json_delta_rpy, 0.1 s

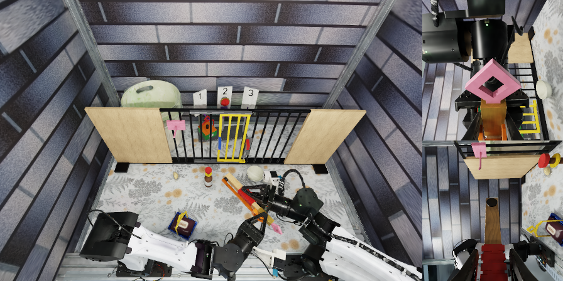R 176 -50 252, 39 92 -3, -3 -1 -100, 37. L 90 -96 255, 73 -68 -1, -1 1 -100, 24. Camera -128 70 886, 64 -1 -77, 0 -100 1

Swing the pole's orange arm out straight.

{"right": {"position": {"x": -0.1, "y": 0.0, "z": 0.3}, "rotation": {"roll": 0.0, "pitch": 0.1, "yaw": -0.1}, "grip": 0.40}, "left": {"grip": 0.00}}
